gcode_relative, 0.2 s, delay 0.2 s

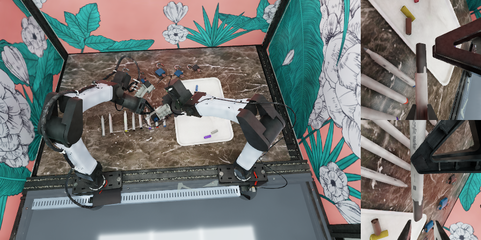R 311 3 105, 52 47 -71, 54 47 70, 26. L 278 67 89, -12 -77 -62, -52 -49 71, 11. Camera -193 -45 888, 47 -1 -88, -6 -100 -2

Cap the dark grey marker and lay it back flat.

T1 G91 G1 X-11.7 Y-21.4 Z-0.7 A-2.0 B3.6 C-1.7 S26.5
T2 G91 G1 X-1.4 Y13.3 Z-1.2 A3.7 B-0.8 C3.7 S0.0
